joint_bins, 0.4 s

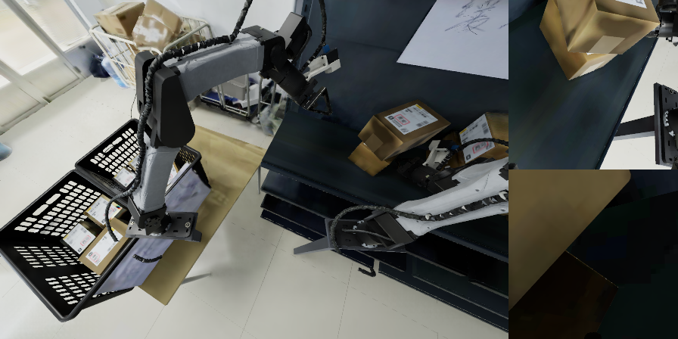R joints -59 95 24 16 -50 -15, 255 -490 32, 85 7 -53, -21 -86 -47, 0. L joints -45 130 124 -47 44 7, 313 -164 213, -18 -80 -58, -86 -15 48, 90. Camera -84 -4 552, 48 5 -88, 5 -100 -3

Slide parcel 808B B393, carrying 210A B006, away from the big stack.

142 136 124 162 142 169 38 128 128 128 128 128 128 245
